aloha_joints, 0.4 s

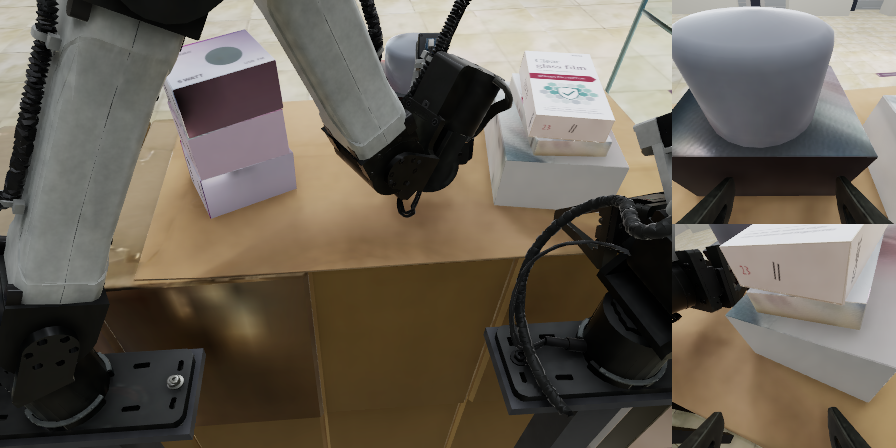R joints -81 89 17 -54 -59 -114, 151 -273 47, 81 42 -41, 34 -91 -25, 72. L joints -61 123 57 37 -47 -25, 338 -128 55, 93 -18 -33, -18 -98 4, 70. Camera -206 10 409, 71 -2 -70, -6 -100 -3
[-1.072, 2.148, 0.997, 0.642, -0.817, -0.431, 0.74, -1.422, 1.549, 0.297, -0.946, -1.038, -1.990, 0.76]

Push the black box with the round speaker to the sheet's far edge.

[-1.051, 2.305, 1.226, 0.508, -0.936, -0.488, 0.74, -1.422, 1.549, 0.297, -0.946, -1.038, -1.990, 0.75]
